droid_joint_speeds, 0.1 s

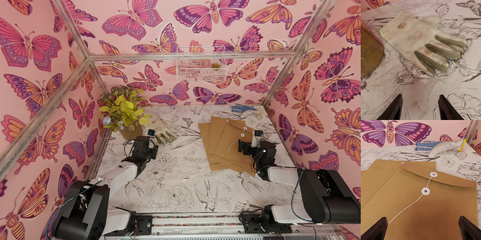R joints -2 87 21 40 2 2, 377 -319 76, 90 -6 -43, -8 -100 -4, 95. L joints -14 81 33 6 -5 6, 359 235 79, 75 -8 -65, -23 -96 -14, 51. Camera -51 66 800, 64 0 -77, -1 -100 -1

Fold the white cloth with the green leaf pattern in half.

[0.00, 0.00, 0.00, 0.00, 0.00, 0.00, 0.00, -0.23, 0.37, 0.61, -0.73, 0.04, 0.20, 0.47]
